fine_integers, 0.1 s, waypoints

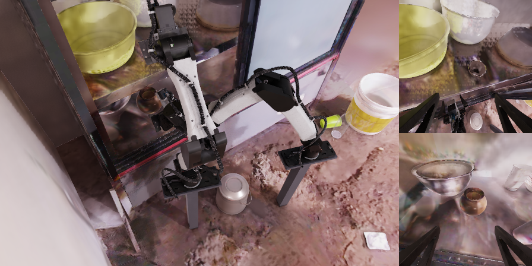R 264 280 570, 84 41 -35, 44 -90 1, 94. L 269 237 855, 83 -3 -56, 7 -99 15, 94. Camera -484 321 1423, 57 -15 -81, -25 -97 0
26418,27996,56973,-23317,-5476,-16143,9400,26875,23740,85454,26823,1949,14150,9400

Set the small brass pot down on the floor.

28010,28842,56444,-22652,-6087,-16115,9400,26709,23811,86950,26474,1883,14901,9400
